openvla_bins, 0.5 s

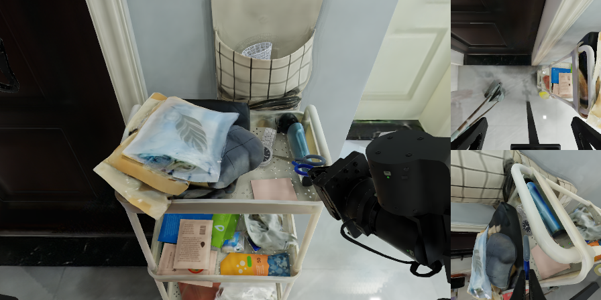R 137 38 476, -34 -25 91, 53 75 40, 6. L -335 -87 426, 2 27 96, 100 -2 -2, 95. Camera 470, 0 -69 -73

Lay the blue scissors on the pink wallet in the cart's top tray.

129 129 129 125 123 129 0 128 128 128 128 128 128 255
